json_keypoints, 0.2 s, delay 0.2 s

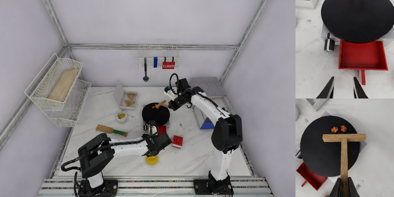R 430 -105 156, 30 35 -89, 65 -76 -8, 12. L 261 16 82, 71 1 -70, 2 -100 1, 27. Camera -126 54 890, 65 -1 -76, 0 -100 1
{"right": {"points": [393.1, -146.7, 262.6, 419.3, -92.8, 157.5, 439.8, -116.6, 155.1]}, "left": {"points": [174.9, 15.6, 165.6, 261.0, -7.2, 81.9, 260.2, 39.7, 81.4]}}

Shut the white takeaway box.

{"right": {"points": [408.3, -69.5, 259.6, 457.1, -42.9, 152.7, 462.5, -62.2, 152.3]}, "left": {"points": [216.1, 70.5, 198.5, 297.8, 20.7, 112.0, 301.1, 115.4, 112.4]}}
